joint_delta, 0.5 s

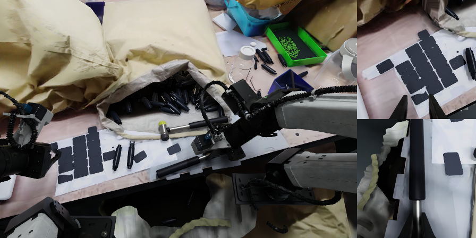R joints 33 64 20 -34 -35 -75, 119 -115 18, -5 60 -80, 99 15 5, 11. L joints 38 42 33 -60 22 44, 171 278 97, 47 -19 -86, -38 -92 0, 28. Camera -83 16 553, 53 -12 -84, -20 -98 1

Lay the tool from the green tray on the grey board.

R498497501499493499489 L500500500500500500501
